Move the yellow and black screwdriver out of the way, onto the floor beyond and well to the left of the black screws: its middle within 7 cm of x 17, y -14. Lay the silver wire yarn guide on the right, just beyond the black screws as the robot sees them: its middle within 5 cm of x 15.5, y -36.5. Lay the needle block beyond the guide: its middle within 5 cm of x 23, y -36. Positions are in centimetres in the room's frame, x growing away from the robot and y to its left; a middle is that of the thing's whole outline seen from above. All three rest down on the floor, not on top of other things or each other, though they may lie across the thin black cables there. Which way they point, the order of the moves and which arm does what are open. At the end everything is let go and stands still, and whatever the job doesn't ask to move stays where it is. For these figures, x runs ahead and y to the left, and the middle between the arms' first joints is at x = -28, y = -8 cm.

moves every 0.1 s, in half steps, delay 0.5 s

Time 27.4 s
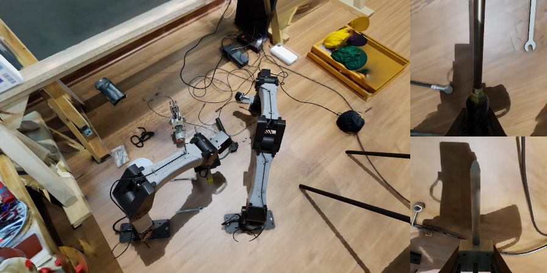C564 R559733398500600508546493589032 L499721332498599515597498525024

R490536510500502500522 L482552527478518505490
R490530510500502500522 L485548505483514504490
R490526510502502500520 L487538487487510503490
R490526510 L490532490491506502490
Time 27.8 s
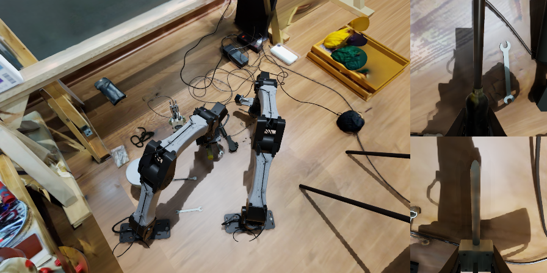C564 R559736398500600508546493588032 L500727359501600508599498516024

R490528510 L490534492493504503490
R488528506 L489534493495502503490
R489512504 L491534496
R489496504 L493534496
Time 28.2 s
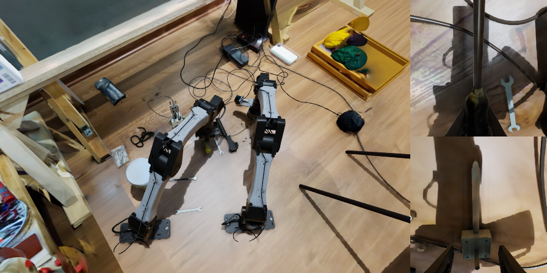C564 R559737398500600508547493588052 L499734363500600501600500510024

R489458502 L492532498
R492422500504502499500 L492530498
R506416464504508501505 L491526496496500501524
R520420429501514504505 L491522496496502501524
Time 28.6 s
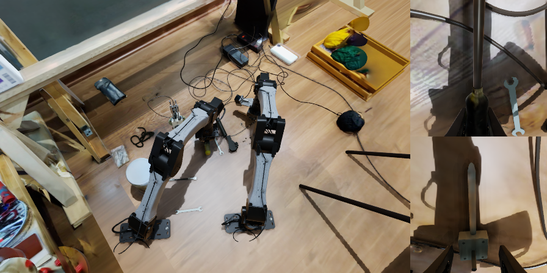C564 R560737399500600509547492588052 L499737362499600500600501509024

R533408397505520507507 L491520494493502503520
R552394395513528507505 L491518494493502503500
R551406407517528508506 L489516495493500503500
R541424425519524508500 L491516496495500503500
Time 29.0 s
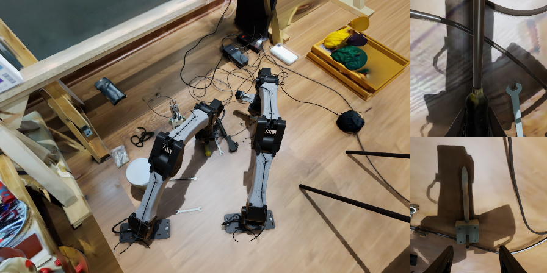C564 R560728400501599512547489588055 L499739363500600501600500509026

R523456452512518509500 L491502496495500503500
R511480470508512508500 L489490495495500503500
R500496492505506505500 L489456493
R495506497503504505500 L490426492
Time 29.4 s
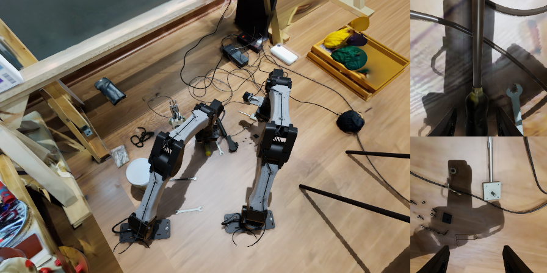C564 R568712380500599513557490582063 L499739363500600501600500508046

R493504503 L483406465505502503508
R493504503 L476398435513502505508
R495502505 L457390406521502505511
R497502505 L463374410536500502508
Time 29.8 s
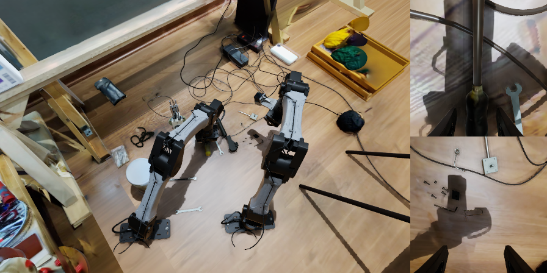C564 R572705372498599517563488577064 L499738363500600501600500508046

R497500505 L462386432539498499509
R497500505 L459406456538496496506
R497502505 L463442482527494498500
R497500505 L469466491518494502500
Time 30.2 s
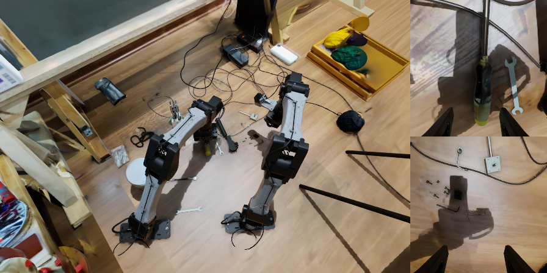C564 R571705372497599517563489577064 L496724354499600503600501507056

R497502505 L481486502512494503500
R497500505 L487496503507496504500
R497500505 L489498504505498503500
R497500505 L491494504
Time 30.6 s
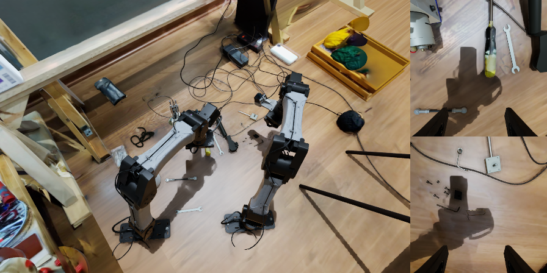C564 R571705372497599517563489577064 L491706342503598521600496506065

R497500505 L491494502
R497500505 L491494502
R496500507 L491494502
R498500508 L491494502
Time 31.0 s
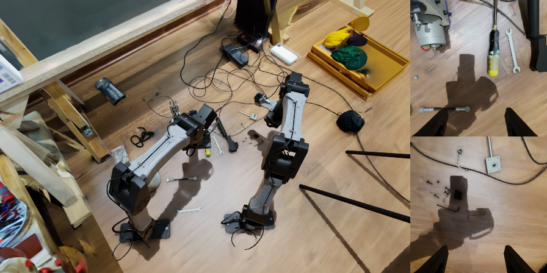C564 R571705372497599517563489577064 L489705342502597524600496507065

R499500506 L491494502
R499500504 L491494502
L491496502
L494496501
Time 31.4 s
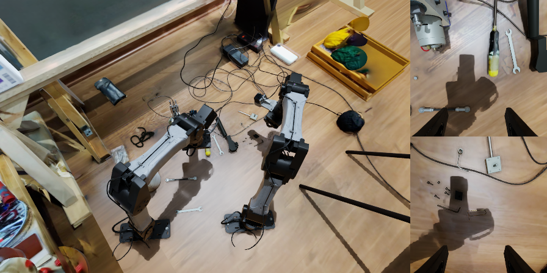C564 R571705372497598517564489576064 L490705342502597524600496507065

hold
hold
hold
hold
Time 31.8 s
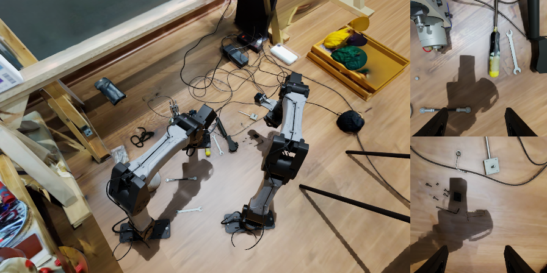C564 R571705372497598518564488576064 L489705342501597525600497508065

hold
hold
hold
hold
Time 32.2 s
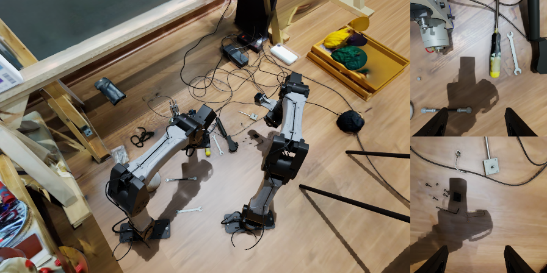C564 R571705373497598519564488576064 L489705342501597526600497508065

hold
hold
hold
hold
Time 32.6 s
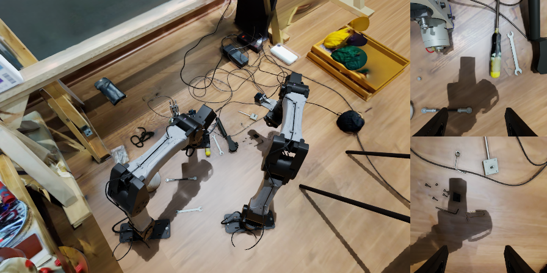C564 R571705373497598519564488576064 L488705342501597526600497508065

hold
hold
hold
hold
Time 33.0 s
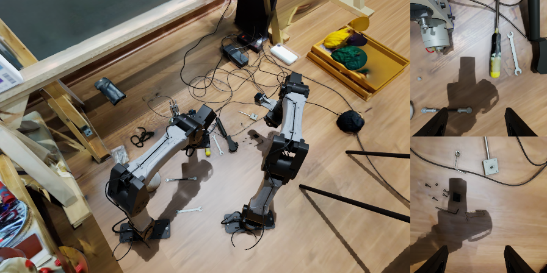C564 R571705373497598519564488576064 L488705342501597526600497508065

done
